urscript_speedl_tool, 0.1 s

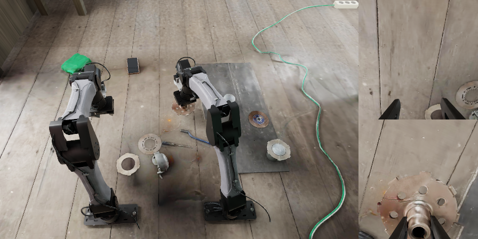R 39 799 623, -10 97 22, 91 0 41, 30. L -308 763 530, -3 99 14, 99 0 16, 54. Camera 891, 2 83 55, 100 -2 0

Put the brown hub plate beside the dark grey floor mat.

speedl(in_tool([0.000, -0.002, 0.006, 0.00, -0.02, 0.00]), a=5) # right
rq_move(255) # right
speedl(in_tool([0.000, 0.000, 0.000, 0.00, 0.00, 0.00]), a=5) # left
rq_move(104) # left
